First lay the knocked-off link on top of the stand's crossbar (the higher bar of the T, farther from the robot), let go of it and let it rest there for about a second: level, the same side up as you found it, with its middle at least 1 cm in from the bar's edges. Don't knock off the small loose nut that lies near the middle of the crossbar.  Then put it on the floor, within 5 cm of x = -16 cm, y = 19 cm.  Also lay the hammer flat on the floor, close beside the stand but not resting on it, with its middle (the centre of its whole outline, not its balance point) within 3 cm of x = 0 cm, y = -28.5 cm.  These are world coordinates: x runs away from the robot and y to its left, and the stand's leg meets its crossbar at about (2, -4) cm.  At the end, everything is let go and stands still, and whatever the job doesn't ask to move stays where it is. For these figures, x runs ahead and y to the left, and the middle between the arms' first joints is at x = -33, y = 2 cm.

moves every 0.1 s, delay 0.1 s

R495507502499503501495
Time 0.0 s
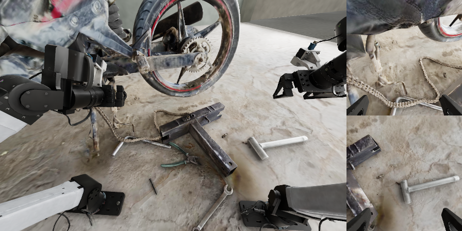C545 R595563338500589545600503494095 L445565347502555584600503495095

R490513504498507501495
R482524506496512502487
R478528509496517503490
R484520508499517502495
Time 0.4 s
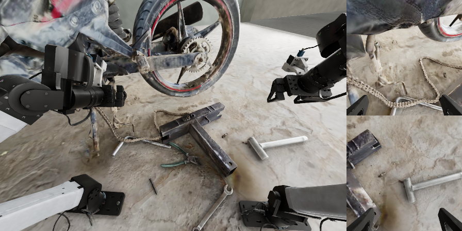C545 R590570339500592540599505490084 L445565347502555584600503495095

R485519509500520502489
R484522511499522502489
R485521510499519502494
R484525511498521502490
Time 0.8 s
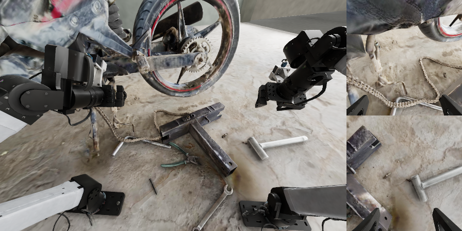C545 R583577340503594535597506476071 L445565347502555584600503495095

R483529513497522502490
R484526511497519502494
R483529511497520502489
R482529511498521502489
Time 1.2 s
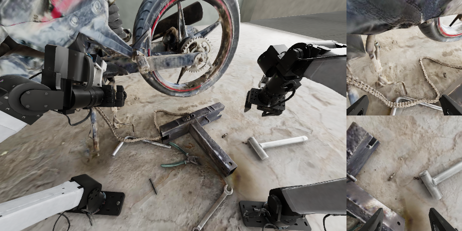C545 R576586343506595529591507460059 L445565347502555584600503495095

R482528510498519502494
R482531511497520502489
R484534511497521502490
R485531509497519501495
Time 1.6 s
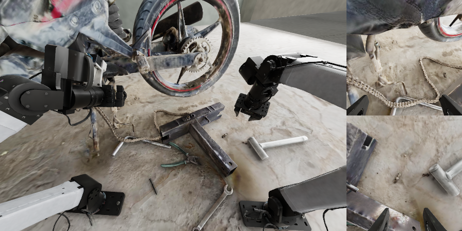C545 R569595346507597524583507445044 L445565347502555584600503495095

R486535508496520502489
R487537509496522502489
R491530507497518501494
R493534506495519502500
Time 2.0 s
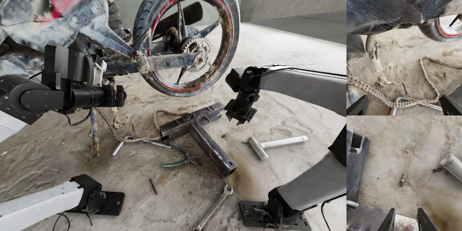C545 R564606349509598517572506431031 L445565347502555584600503495095

R495533505495519502500
R497529503496516502500
R499528500495515502500
R501524499496514503500
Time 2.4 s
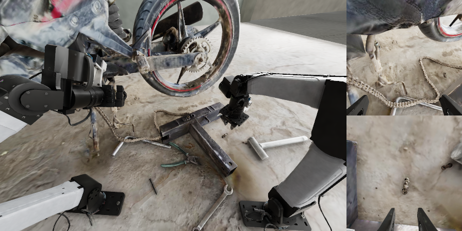C545 R563615351509599511560503420031 L445565347502555584600503495095

R502523500496513503500
R502518498496510502500
R503516497496507500500
R502514496497504499500
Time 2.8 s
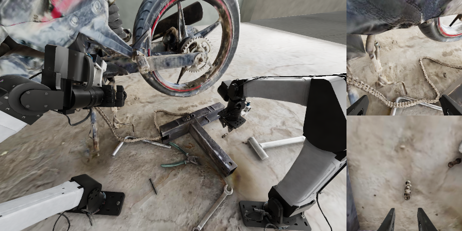C545 R562621352508599509551504414031 L445565347502555584600503495095

R502516495497503498500
R502516494497502498500
R502513495497501498500
R502512495498501497500
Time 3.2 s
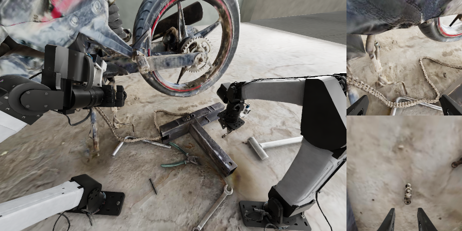C545 R562624352508599508549503413031 L445565347502555584600503495095

R502512495498501496500
R502513494498501496500
R502510495497501496500
R502508495497501496500
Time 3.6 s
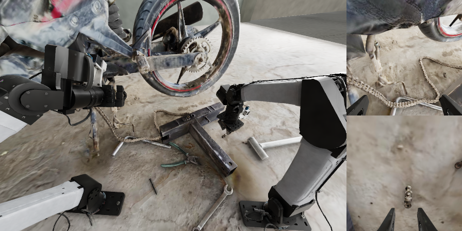C545 R562626352508599508548504412031 L445565347502555584600503495095

R503506496498501496500
R503504496498500496500
R503504496498500496500
R503504495498500496500
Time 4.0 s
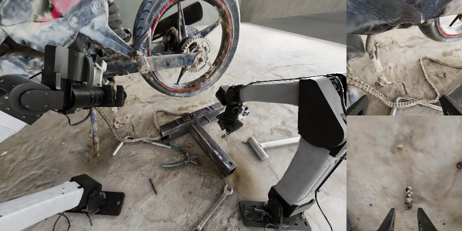C545 R562627352509599508548503412031 L445565347502555584600503495095

R503504495498500497500
R503504495497500497500
R503504494497500497500
R504504494497500497500
R503504495497500497500
R503504495497500497500
R503504495497500497500
R503504495498500497500
R503504495498500497500
R503503496498500497500
R503503495498500497500
R503503495498500497500
R502503496498500497500
R502503496498500497500
R502503496498500498500
R502503496498500498500
R502503496498500498500
R502503496498500498500
R502503496
R504510495498502498500
R505516494498504498500
R505520494498504498500
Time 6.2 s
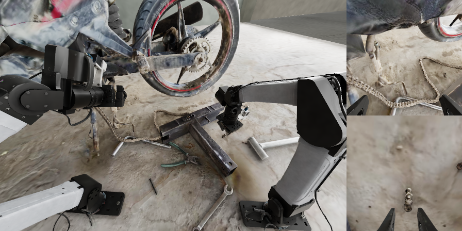C545 R562628352510599508547502412031 L445565347502555584600503495095

R505519497499505499500
R504514500501504499500
R504511502502503499500
R504509502
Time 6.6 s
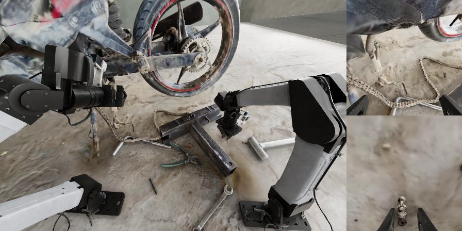C545 R563633350511599506544500410031 L445565347502555584600503495095

R504509502
R504507501500501499495
R504507499499501499495
R504507498499501499491
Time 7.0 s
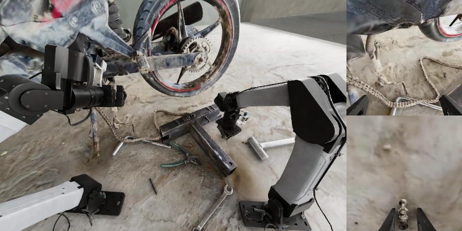C545 R563634351511599507544501410028 L445565347502555584600503495095

R504507497498501499491
R504507496498501499491
R504507496498500499491
R503507496498500499492
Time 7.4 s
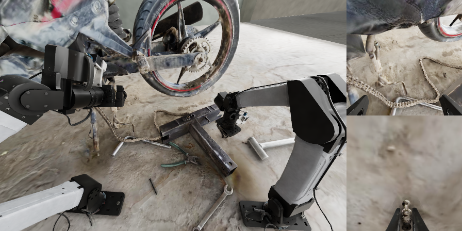C545 R563634352511599508544503410016 L445565347502555584600503495095

R503507495497500499494
R503507494497500499495
R504507495497500499495
R504507495497501499495
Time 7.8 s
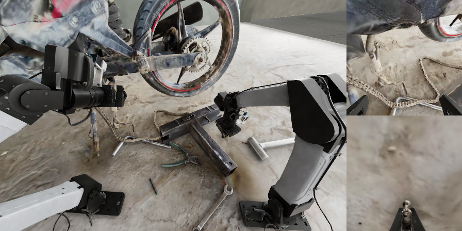C545 R563634352511599509544503410012 L445565347502555584600503495095

R502497494497500499506
R501488494
R499468493
R497448495
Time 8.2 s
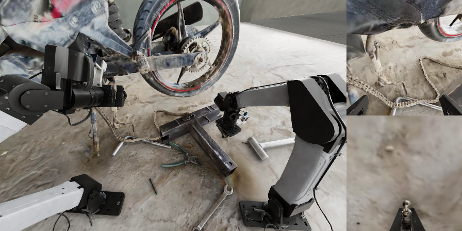C545 R563634351511599507544501410012 L445565347502555584600503495095

R495435502
R494430503
R496441503500498500500
R499453501497496499500
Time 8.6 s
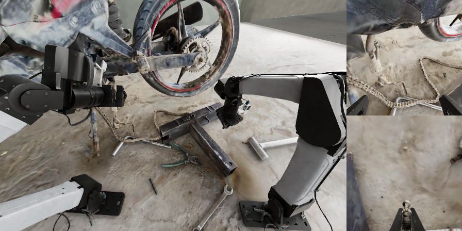C545 R560617355511599509544504410012 L445565347502555584600503495095

R500464502496488499500
R500471507496481499500
R501480512496475499500
R501484516496472499500
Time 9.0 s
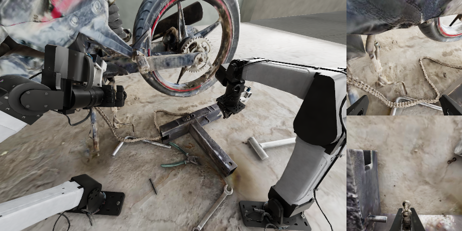C545 R559605360510599512553505415012 L445565347502555584600503495095

R500485522497470500500
R501484527497470501500
R501485530497469501500
R501487530497469501500
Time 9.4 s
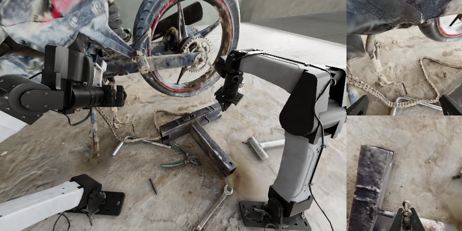C545 R558600369507599513573504432012 L445565347502555584600503495095

R501491528497469501500
R501494527497469501500
R502496515497477501500
R502500514497478501500
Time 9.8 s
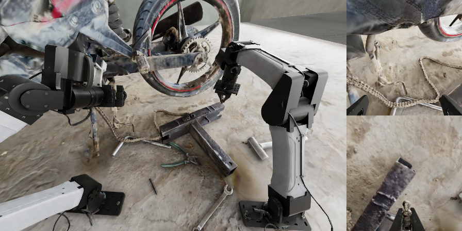C545 R558598380504599515589503454012 L445565347502555584600503495095

R502501512497480502500
R502501516498481502500
R501506510498486502500
R500509501497491501500
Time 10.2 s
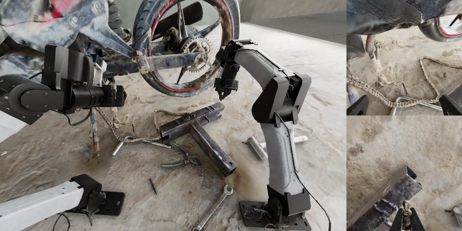C545 R559599385501599514595503470012 L445565347502555584600503495095

R498509497498495501500
R497510498499497501500
R496505500
R496498503504498501500
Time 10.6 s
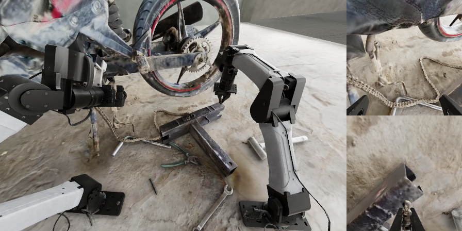C545 R559605384502600508597500474012 L445565347502555584600503495095

R496494504505499500500
R496489504506499500500
R496487503506499501500
R497485502505499501500
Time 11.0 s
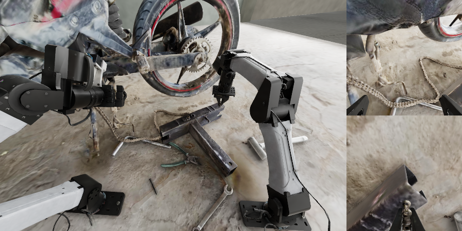C545 R559609384503600507597499474012 L445565347502555584600503495095

R498483502505499501500
R498482502505499501500
R498481502505499501500
R498482502505499501500
R498481502505499501500
R498481502505499501500
R498482502505499501500
R498482502505499501500
R498482502505499502500
R498482502505499502500
R498482502505499502500
R498482502505499502500
R498482502505500502500
R498483502505500502500
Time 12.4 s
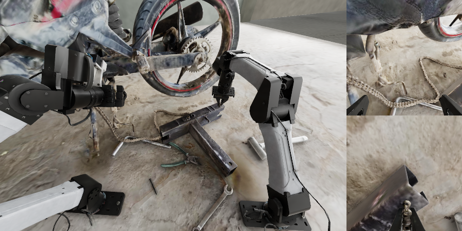C545 R559609384503600508597499475012 L445565347502555584600503495095

R498486502504500501500
R498490502503499501500
R498493502
R498493501
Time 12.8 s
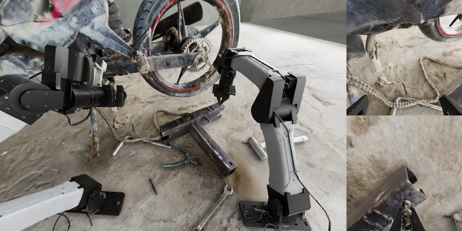C545 R559606384503599510597500475012 L445565347502555584600503495095

R498493501
R498493501
R498493501
R498493501
R498493501
R498495501
R498495501
R498495501
R497498501
R497501502
R497504502
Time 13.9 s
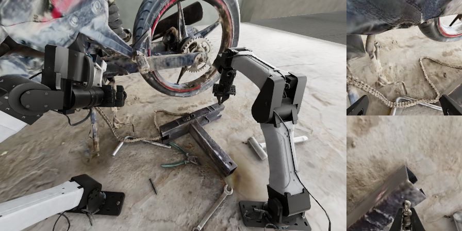C545 R559606385503599511597500475012 L445565347502555584600503495095

R497507501
R496508500
R496507501
R496506502
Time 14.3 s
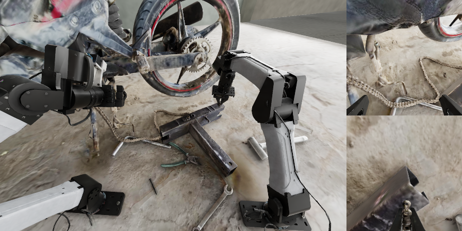C545 R558609385503599510597500475012 L445565347502555584600503495095

R496505502
R497504502501500501526
R497504502501500501526
R497504501500500501515
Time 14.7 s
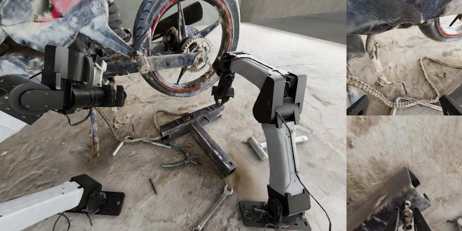C545 R558609385503599512597500475029 L445565347502555584600503495095

R497505500
R497504499
R497504499
R497504499
R497504499
R497504499
R497504499
R498504499
R498504499
R498504499
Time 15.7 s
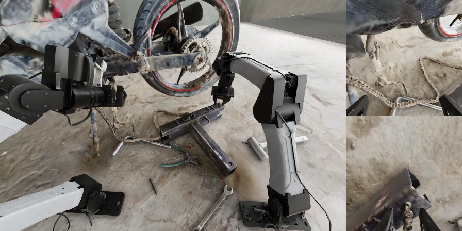C545 R558609385503599512597500475036 L445565347502555584600503495095

R498504499
R498504499
R498504500
R498504500
R498504499
R498504499
R498504499
R498504499499500500495
R499504500499500500495
R499504499499500500491
R500504499499500500491
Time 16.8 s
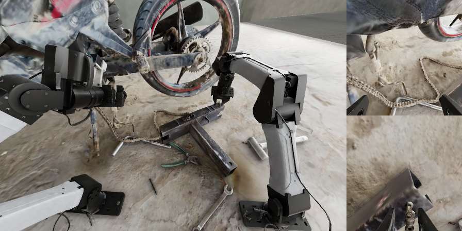C545 R557609385502599513597501475031 L445565347502555584600503495095

R501503499499500499491
R503504498498501499491
R504504498498501499491
R505503497498501499491
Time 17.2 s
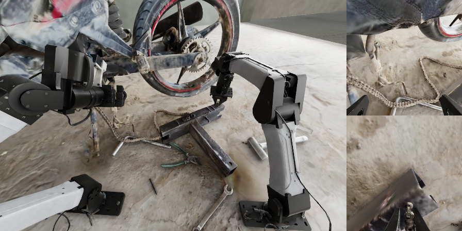C545 R556609386501599514597503476017 L445565347502555584600503495095

R507503497498501498493
R507504497498501498495
R508503497498501498495
R508503497498501498495
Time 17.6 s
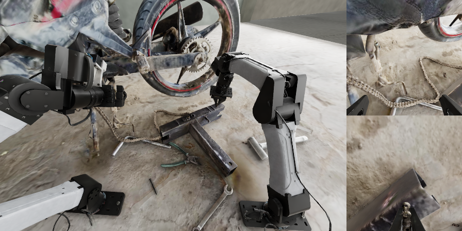C545 R556609386500599514597503476012 L445565347502555584600503495095

R507504497497501498506
R508494494498499498500
R508485490498496498500
R503474475499490498500
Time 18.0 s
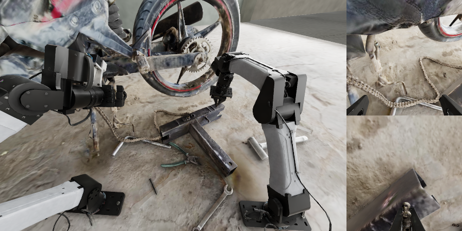C545 R556609386500599514597503476012 L445565347502555584600503495095

R498463462500484498500
R491465454502482499500
R485472457504482500500
R483485461504483500500
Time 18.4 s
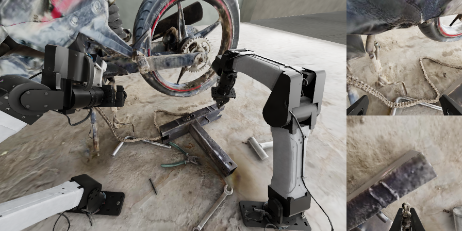C545 R554603373500599511599501489012 L445565347502555584600503495095

R488494477503488500500
R488496480504489500500
R488495478505489501500
R485493469505487501500
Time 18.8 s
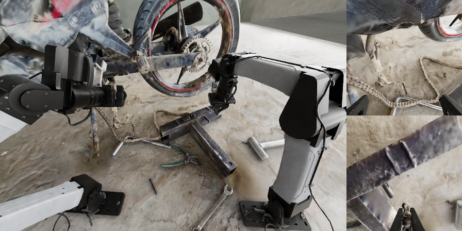C545 R548603361498599510600502502012 L445565347502555584600503495095

R488489478506490501500
R485490481506490501500
R484494479505489501500
R481498471504487500500
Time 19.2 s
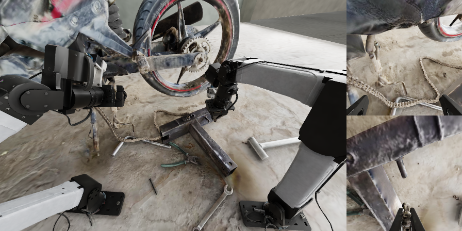C545 R543603351495599512599503514012 L445565347502555584600503495095

R486495479504490500500
R483494482505490501500
R479496484505490501500
R474500477504488501500
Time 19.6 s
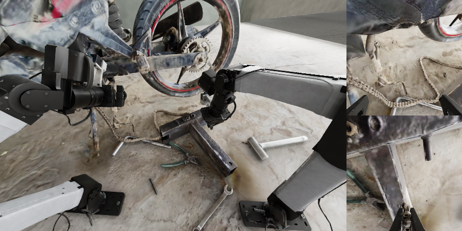C545 R536604341493599512596503526012 L445565347502555584600503495095

R480498484504491500500
R479498488505492501500
R475499489505491501500
R469501485505489501500
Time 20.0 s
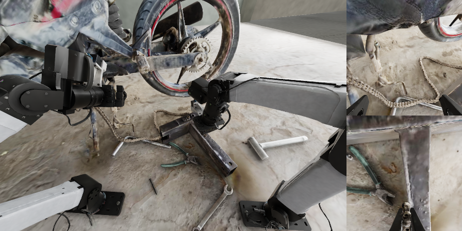C545 R528606333491599512592503539012 L445565347502555584600503495095

R476500490504492501500
R476502495504494500500
R473505497504493500500
R465509495504491499500
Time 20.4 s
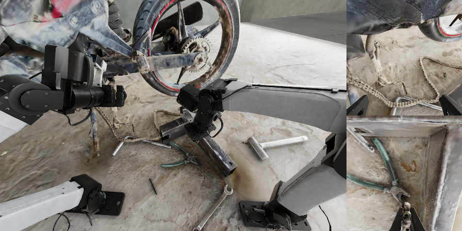C545 R518607327488599512586504550012 L445565347502555584600503495095

R471508498503493499500
R469506502504494500500
R465503505505494501500
R458505503505492502500
